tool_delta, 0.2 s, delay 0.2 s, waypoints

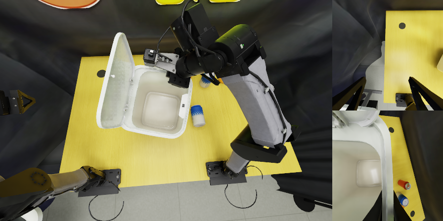R 20 381 280, -42 83 38, 19 -33 92, 13. L -481 406 180, -6 87 48, 100 2 9, 92. Camera 717, 3 94 35, 100 -3 0

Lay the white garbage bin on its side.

R528515456483517479487 L500500500
